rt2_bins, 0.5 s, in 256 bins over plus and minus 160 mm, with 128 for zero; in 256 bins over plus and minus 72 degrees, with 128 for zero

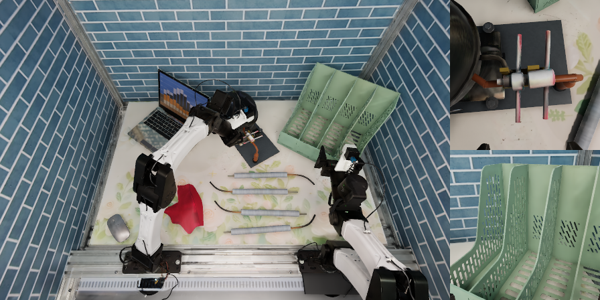R 329 -340 218, 99 -15 -3, -15 -99 1, 93. L 430 0 170, 24 -50 -83, -89 -45 1, 50. Camera -90 36 935, 51 1 -86, 0 -100 -2

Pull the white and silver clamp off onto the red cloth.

0 128 128 128 128 128 128 0 132 109 98 129 129 126 123
